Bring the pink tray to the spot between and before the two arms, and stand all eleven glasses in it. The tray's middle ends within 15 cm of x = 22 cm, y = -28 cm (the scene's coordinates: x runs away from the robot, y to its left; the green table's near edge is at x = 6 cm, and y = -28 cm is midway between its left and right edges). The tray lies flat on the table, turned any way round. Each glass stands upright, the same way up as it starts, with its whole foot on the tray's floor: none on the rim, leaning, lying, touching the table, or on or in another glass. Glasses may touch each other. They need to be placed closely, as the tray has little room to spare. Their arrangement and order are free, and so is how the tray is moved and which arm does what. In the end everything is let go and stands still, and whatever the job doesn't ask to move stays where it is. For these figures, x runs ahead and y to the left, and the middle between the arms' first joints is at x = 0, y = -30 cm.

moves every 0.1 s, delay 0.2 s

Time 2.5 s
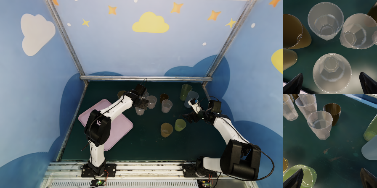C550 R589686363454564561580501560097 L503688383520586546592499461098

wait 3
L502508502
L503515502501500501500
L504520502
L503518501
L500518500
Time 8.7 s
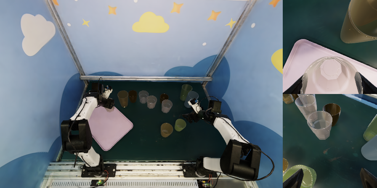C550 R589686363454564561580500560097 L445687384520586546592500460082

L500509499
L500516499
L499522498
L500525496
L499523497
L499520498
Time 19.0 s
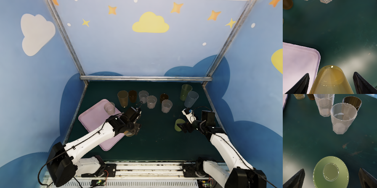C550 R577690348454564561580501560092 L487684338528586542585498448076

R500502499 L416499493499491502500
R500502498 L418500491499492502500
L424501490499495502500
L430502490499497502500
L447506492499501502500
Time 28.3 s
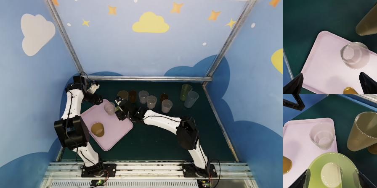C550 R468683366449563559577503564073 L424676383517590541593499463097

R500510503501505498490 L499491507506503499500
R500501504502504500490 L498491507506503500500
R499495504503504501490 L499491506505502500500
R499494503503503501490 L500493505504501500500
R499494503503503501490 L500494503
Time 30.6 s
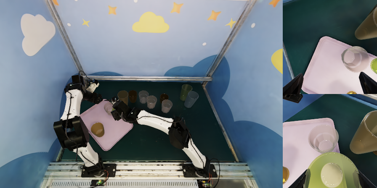C550 R463687367453563562580501560073 L424673385519587546592501460097

R501526498
R501520500
R502517501
R502516501
R503518500
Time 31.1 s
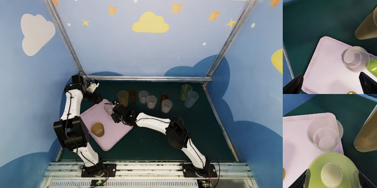C550 R462694366453564561580501560073 L424673385519587546592501460097

R503518500
R503519500
R503518500
R503515500
R503511500
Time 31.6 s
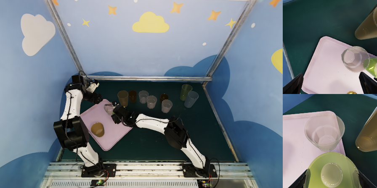C550 R462698367453563561580501560073 L424673385519587546592501460097

R503509500
R503508500
R504508500
R504507499
R503505500
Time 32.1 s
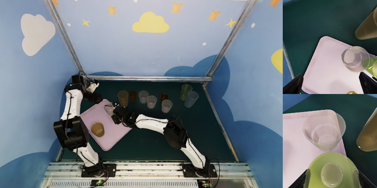C550 R462699367453563561580501560073 L424673385519587546592501460097

hold
R500498501
hold
hold
hold
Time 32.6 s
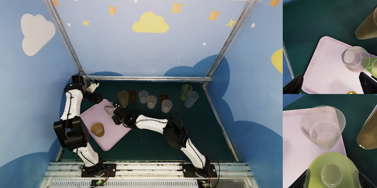C550 R463701366453564561580501560073 L424673385519587546592501460097

R500499500500500500514
R500500500500500500512
R500500500500500500509
R501500500
hold
hold
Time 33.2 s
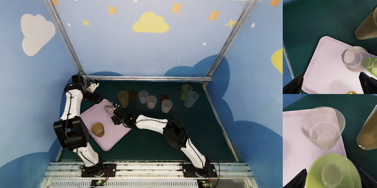C550 R463701366453564561580501560084 L424673385519587546592501460097

R501494500
R501486500
R501470499499501499500
R501453500498502499500
R508448498495509499481
R517454495491514497481
R540476488484522493471
R557491481479528492481
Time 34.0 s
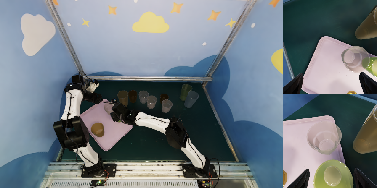C550 R462688368456565563583503555066 L424673385519587546592501460097

R571508475474533491471
R577507471473536494480
R571503466475537498490
R564503461476536500500
R542505455477535503500
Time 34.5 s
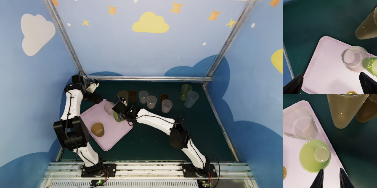C550 R481691358482583553598509520028 L424673385519587546592501460097

R523509448476534505500
R499511443475535508500
R480511437474536510500
R468513440474537511500
R470522442473538510500
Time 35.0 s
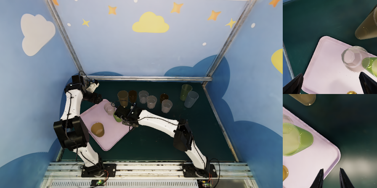C550 R484692342489592537595521475028 L424673385519587546592501460097

R481527452475535507500
R489526460478531506500
R499523474484523503500
R503521484489515501500
R506518490492509499500
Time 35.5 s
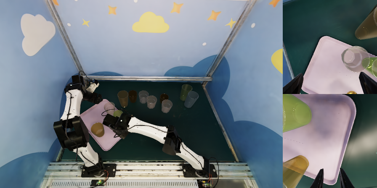C550 R469699327483596520573526437028 L424673385519587546592501460097

R505508492495504499500
R505500494496502499500
R506498494497500498500
R508499493497499497500
R508499493497499497500
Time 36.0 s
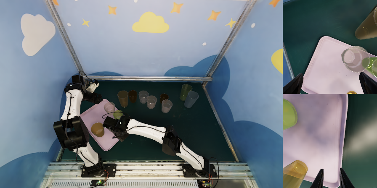C550 R469704326483597518567525430028 L424673385519587546592501460097

R509499494497499497500
R508499495497499497500
R507498496498499498500
R504496498
R502495500
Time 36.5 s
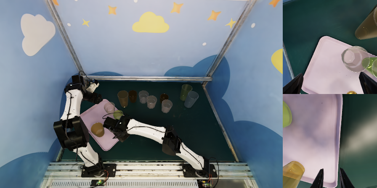C550 R470705324486598515568521430028 L424673385519587546592501460097

R500493501
R499493501
R499494501
R499496501
hold
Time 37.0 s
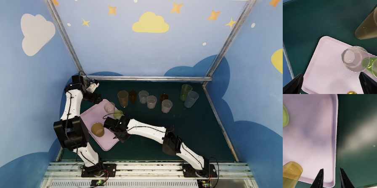C550 R471704323486598514568520430028 L424673385519587546592501460097

hold
hold
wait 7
R499510501
R498518501
R498523501500501499500
